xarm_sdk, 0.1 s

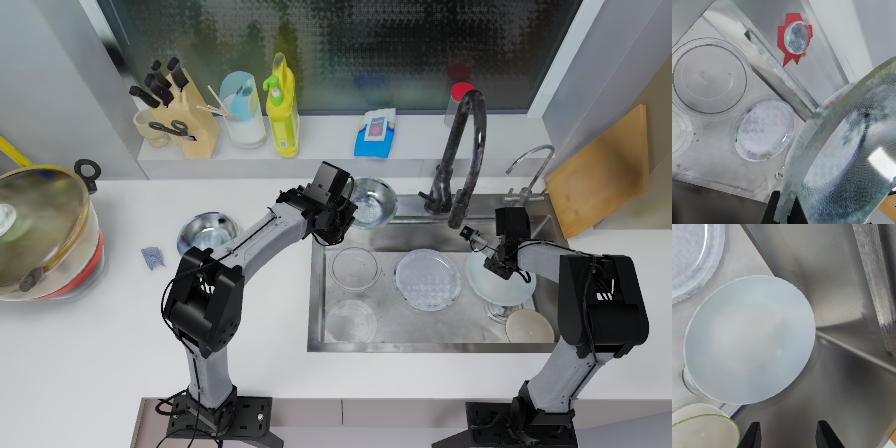R 392 -347 219, 42 -26 -87, 70 -51 49, 33. L 410 50 344, 41 -37 -83, 63 -55 55, 5. Camera -104 49 1167, 52 3 -85, 3 -100 -2
right.set_servo_cartesian([391.5, -346.8, 218.8, 150.4, -1.9, 55.0])
right.set_gripper_position(301)
left.set_servo_cartesian([410.4, 49.6, 343.6, 146.6, 0.4, 48.6])
left.set_gripper_position(45)

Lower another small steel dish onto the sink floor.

right.set_servo_cartesian([408.5, -365.5, 257.4, 149.1, -4.5, 57.8])
right.set_gripper_position(307)
left.set_servo_cartesian([391.8, 26.7, 316.7, 147.1, 0.8, 42.6])
left.set_gripper_position(0)
